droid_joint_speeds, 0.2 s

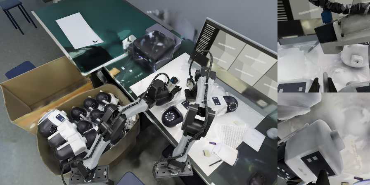R joints -25 110 103 -84 -6 -24, 329 -366 159, 3 10 -99, -2 -99 -10, 0. L joints -48 136 106 17 21 4, 408 -314 187, 35 -92 -20, -93 -36 1, 14. Camera -126 -44 981, 55 -3 -83, -7 -100 -1

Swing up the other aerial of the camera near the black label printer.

[-0.05, -0.12, -0.29, 0.26, -0.09, 0.16, 1.00, -0.02, -0.42, -0.97, 0.56, -0.11, -0.01, 0.84]
